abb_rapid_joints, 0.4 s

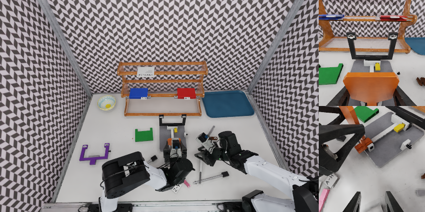R joints 23 69 27 -6 -28 -17, 243 -118 75, 36 66 -66, 80 -58 -15, 38. L joints -69 110 41 47 -68 -20, 282 4 105, 99 1 -15, 1 -100 1, 64. Camera -104 64 875, 64 1 -77, -1 -100 -2
T_ROB_R: MoveAbsJ [22.9,68.8,26.7,-5.7,-28.0,-16.6], vmax, fine, tool0;
T_ROB_R: g_MoveTo 37.8;
T_ROB_L: MoveAbsJ [-69.4,109.6,41.0,47.2,-68.2,-20.1], vmax, fine, tool0;
T_ROB_L: g_MoveTo 63.5;

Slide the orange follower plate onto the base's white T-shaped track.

T_ROB_R: g_MoveTo 38.1;
T_ROB_L: MoveAbsJ [-69.0,110.6,40.8,48.8,-67.3,-19.3], vmax, fine, tool0;
T_ROB_L: g_MoveTo 22.7;
